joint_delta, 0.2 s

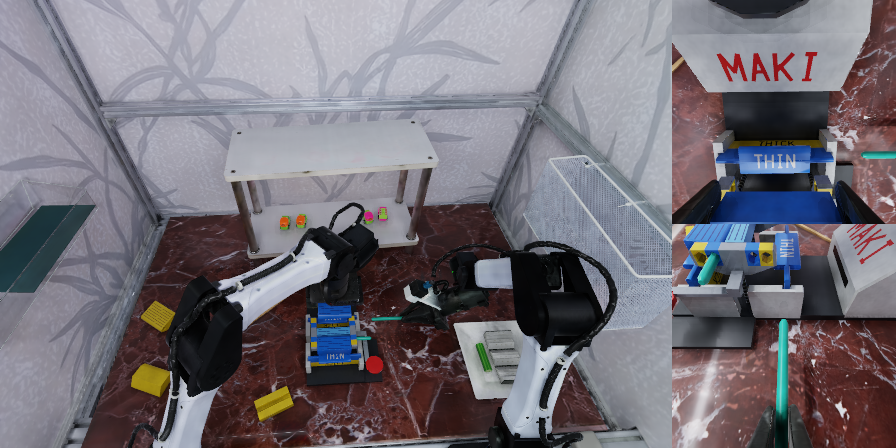R joints -3 112 58 -38 -57 -94, 309 -176 47, 0 84 -54, 100 -1 0, 7. L joints -46 120 106 -66 -10 -47, 321 3 121, 23 0 -97, 0 -100 1, 75. Camera -116 22 828, 70 -4 -72, -6 -100 0

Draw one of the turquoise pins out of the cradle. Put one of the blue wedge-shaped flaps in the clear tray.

R492540514501512471493 L518451505458475494493
